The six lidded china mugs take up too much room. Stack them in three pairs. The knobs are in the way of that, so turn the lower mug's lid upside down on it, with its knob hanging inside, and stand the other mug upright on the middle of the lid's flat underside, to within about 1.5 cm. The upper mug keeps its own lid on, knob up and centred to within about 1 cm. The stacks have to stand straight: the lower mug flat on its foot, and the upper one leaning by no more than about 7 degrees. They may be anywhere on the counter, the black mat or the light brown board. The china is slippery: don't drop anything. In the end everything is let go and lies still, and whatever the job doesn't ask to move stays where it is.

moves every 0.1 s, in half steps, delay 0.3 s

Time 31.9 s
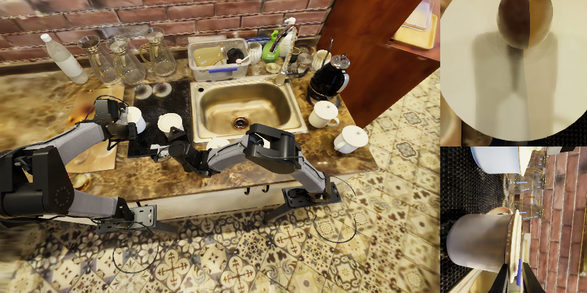C562 R451661353456518588493402517017 L404675353494589545599500513016

R533528441489494472500 L501460494
R524522419484486461500 L502456498500500500490
R531452414476456453508 L506452499502504498490
R542390422466428450508 L508448499504506499490
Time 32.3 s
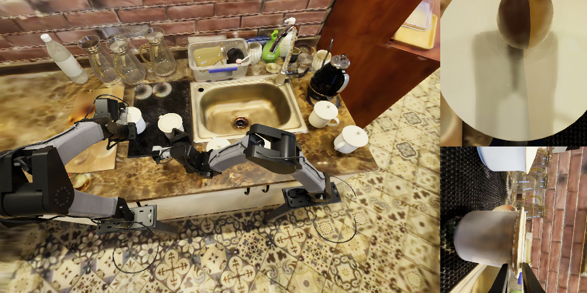C562 R454668351456524587486403520017 L404675352494591542599500513016

R572350458472418465509 L515436496502512498490
R591344491481416481505 L521422494502516498490
R600402523492444488500 L529402495504524499490
R588450533497470491500 L538384501507530497490
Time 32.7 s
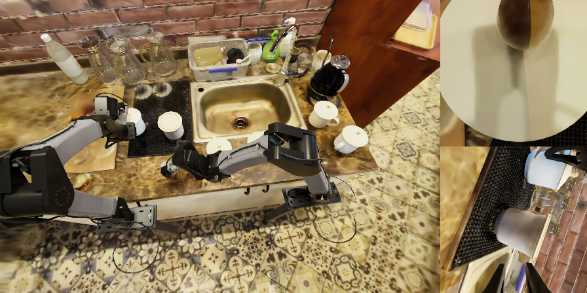C562 R459658339443545569460412524027 L404674349495593537599501512016

R545484510499482492500 L552362505511538496490
R519490493499486494500 L560350504512542492490
R504480487500488498500 L573344502516550491490
R502472488502490502500 L581344500516558491490
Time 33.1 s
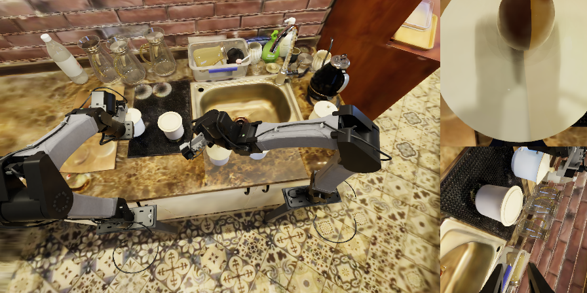C562 R475646347435549558454414521029 L406664347496595532600503503016

R504470490504492503500 L596362498518564489490
R503470492504494503500 L604380498520568489490
R503472494504496503500 L606406496518568489490
R503480496 L603422493518564489490
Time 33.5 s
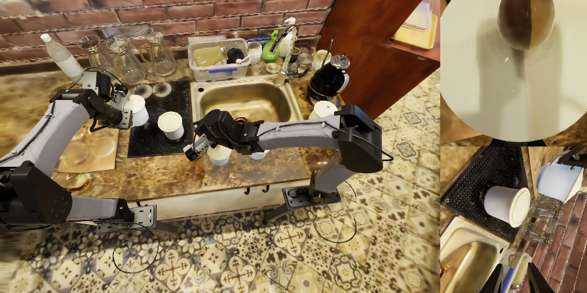C562 R475647346434551555452415520029 L415646350505593535598502481016

R500490498 L593436502518556487490
L586448509518548487490
L567472513518536487490
R498496502 L550490517518524487490
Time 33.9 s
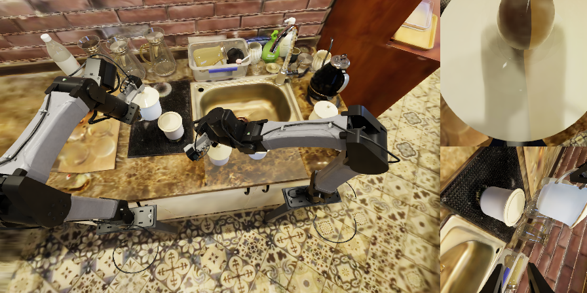C562 R475644345432549555452414518029 L427638349516592535589503454016

R498496502 L536498512515516486490
R498496502 L528504505510512488490
R498496502 L529486509513510486490
R498496502 L530474515517510485490
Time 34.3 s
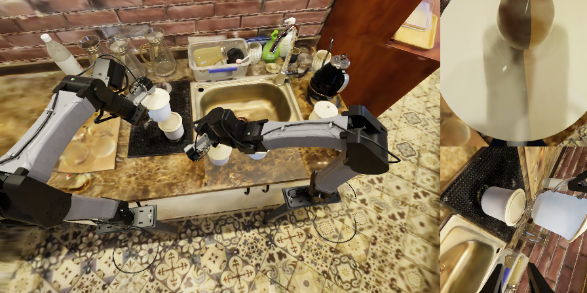C562 R475644345433549555452414518029 L432641348519593533583502445016

R498496502 L531466518519510485490
R498496502 L531464518519510485490
R498496502 L530464515517510485490
R498496502 L530464515517510485490
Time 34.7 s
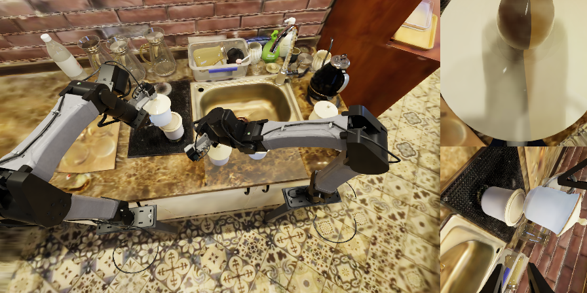C562 R475644345433549555452414518029 L431644347519593531583501445016

R498496502 L528466513517510487490
R498496502 L521468510514508490490
R498496502 L513474504511504494490
R498496502 L506482503507502495490
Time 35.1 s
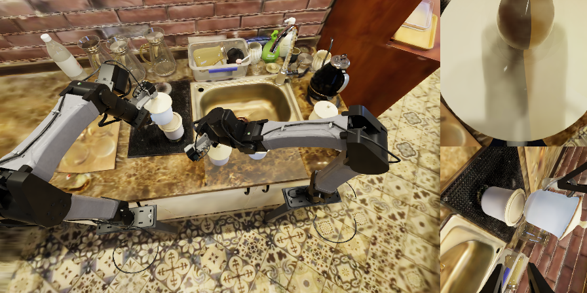C562 R475644345433549555452414518029 L433643349523592533582500443016

R498496502 L502490502
R498496502 L500496502
R498496502
R498496502 L498500502
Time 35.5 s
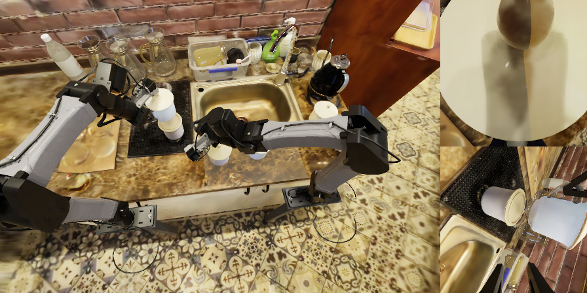C562 R475644345433549555452414518029 L435640349527589536581500441016

R498496502 L495500503
L498498502
L498498502
L498500502
hold
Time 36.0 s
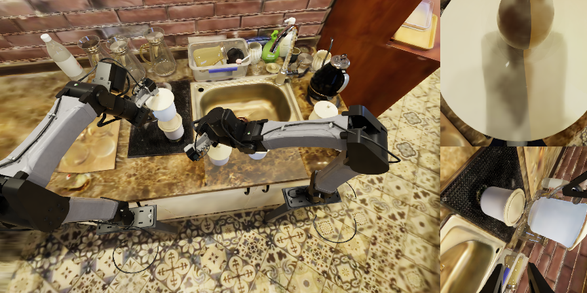C562 R475644345432549555452414518029 L436640349527589536580500441016

hold
L500504510504498501490
L501510518510498502490
L501526516510498504490
L500546512507498505490
L498556498501498506490
L497552493499498506490
L497538495501498506490
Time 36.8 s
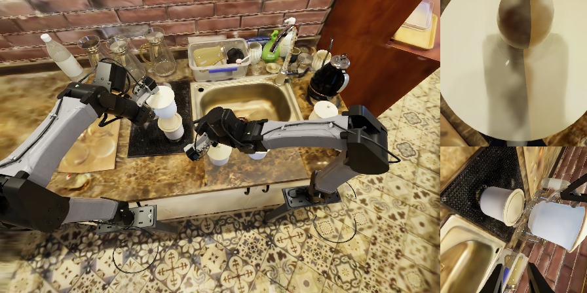C562 R475644345432549555452414518029 L436642352527587540580502441016

L496530497501496504490
L494528497501496504490
L495530495499496506490
L493526493499496506490
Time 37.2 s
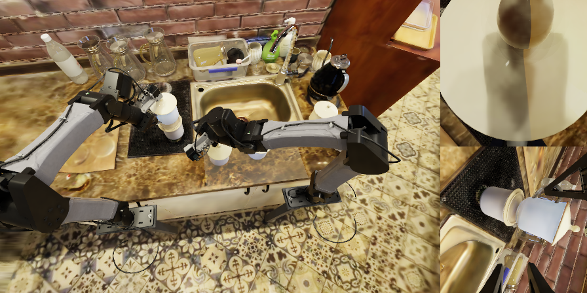C562 R475644345432549555452414518029 L436648351527588538580502440016

L493520493497496506490
L493516493499496506490
L493516493499496506490
L493516493499496506490
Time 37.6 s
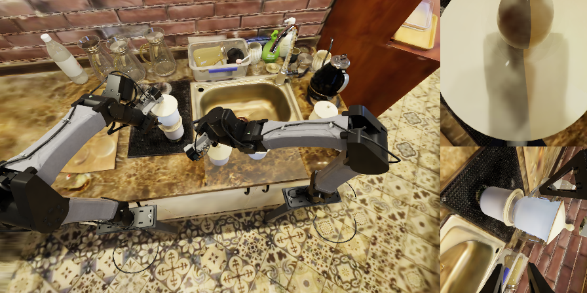C562 R475644345432549555452414518029 L436650350527588538580502440016

L493514493497496506490
L493514493497496504490
L493512493
L495510495498496502505
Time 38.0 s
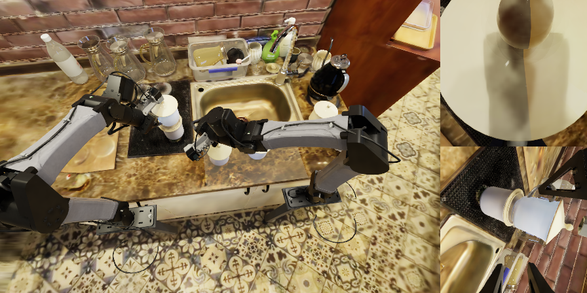C562 R475644345432549555452414518029 L436651350526588539580503440016

L496506497
L496506497498498502514
L496506497498500502505
L497510493495500503516
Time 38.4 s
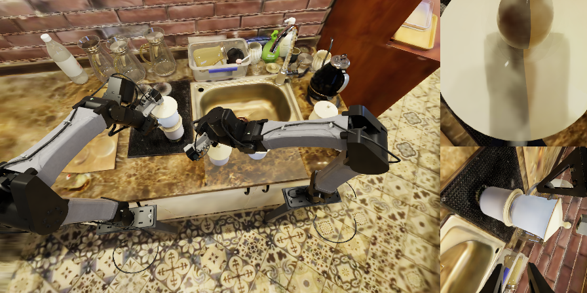C562 R475644345432549555452414518029 L436651350525589539580503441016

L494520485489500504511
L494520485489500504509
L494520485489500504500
L494520485489500504500
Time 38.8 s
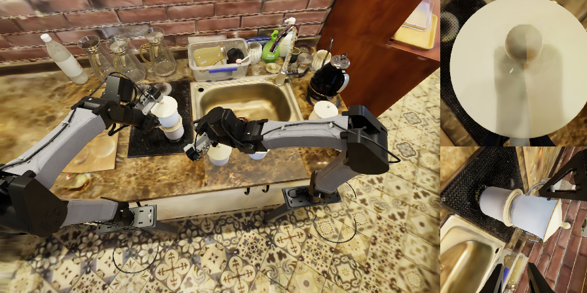C562 R475644345432549555452414518029 L436649352526587543581505441035

L496520485489500504500
L496518487489500502500
L498514489492500501500
L499510494
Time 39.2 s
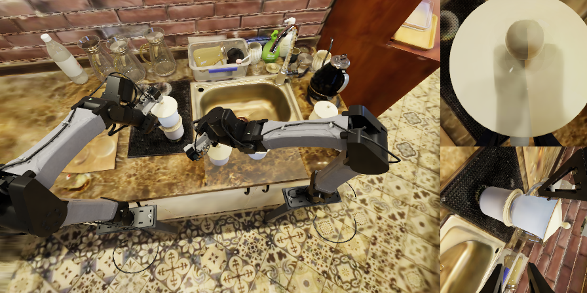C562 R475643345432549555452414518029 L436650351525587542581505441036

L498506498
hold
hold
hold
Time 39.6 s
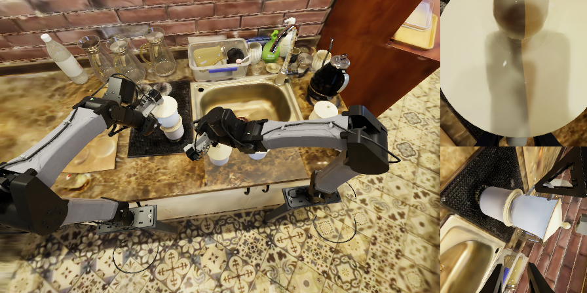C562 R475643345432549555452414518029 L436652350524589539581504441036

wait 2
R525534474468498486500 L497490483496502501500
R552566446438498473500 L492482466489504502500
R587564420397502462500 L489456458490502498500
R621552401368506453500 L489426459495500495500
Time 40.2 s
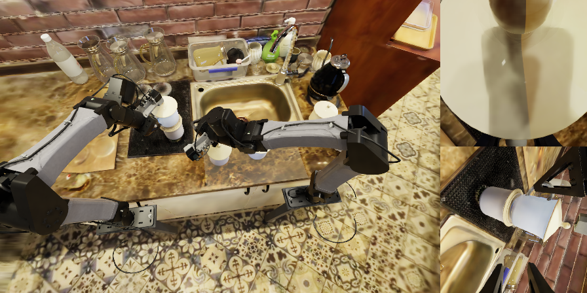C562 R475644345432550554452414519029 L436652349524589538581503441036

R629512400355514457500 L514386480508494477500
R629490398351518458500 L538366494517488460500
R608506413365518461500 L585352511522484431500
R589534430379516461500 L624342525524482409500
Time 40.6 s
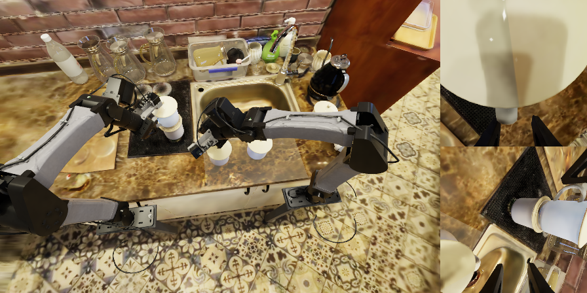C562 R483648339441577525445439557029 L434648344524592532581499442036

R565568450411510464500 L653350530522488394496
R547572465442506472500 L670352535526494387500
R532544467465502482500 L652394522518500396500
R526522468476498488500 L630432510510504408500
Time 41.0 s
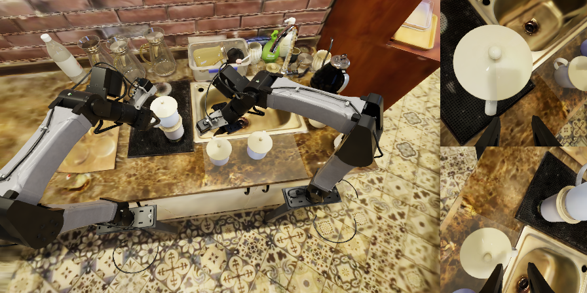C562 R493647337450586489450481584029 L447633345548578541583476449035

R526516468479498490500 L591466501505504438500
R525514470479498490500 L562478494504506462500
R525516472481498491500 L537466498510506475500
R525516472482498489500 L524460502513504484500
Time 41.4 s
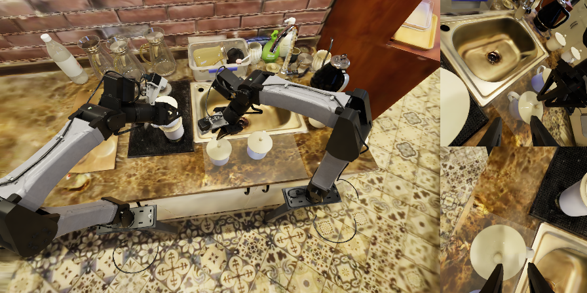C562 R494651337453587484450489586029 L466632346573555541568444453033

R525516474484498489500 L517458505515504486500
R520516477486498489500 L515458505514504488500
R517512483491498492500 L514460502514504490500
R512510490495498495500 L514462502514506490500
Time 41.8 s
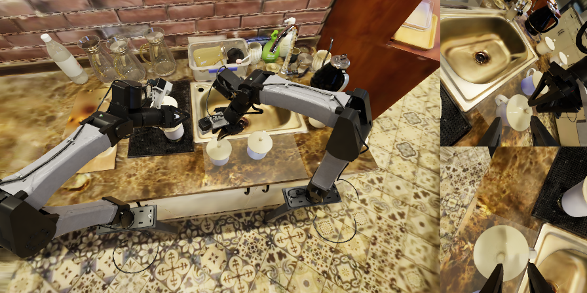C562 R495651335454587480450493586029 L469633345576551540565440454033

R507506495 L512466502514504492500
R505506497 L508470501511504494500
R502506498 L504478499509502495500
R502504500 L502484498505500497500
